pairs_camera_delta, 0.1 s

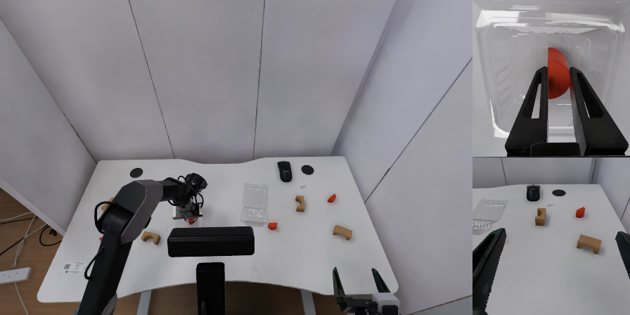R 300 292 605, 2 -70 72, 100 2 0, 92. L -175 231 931, -1 52 85, 100 -8 6, 17. Camera 891, 0 -66 -75

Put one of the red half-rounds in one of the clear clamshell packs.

L: position x=+1 y=+5 z=+3 rotation rx=-0.2 ry=+0.5 rz=+0.0 grip=-6
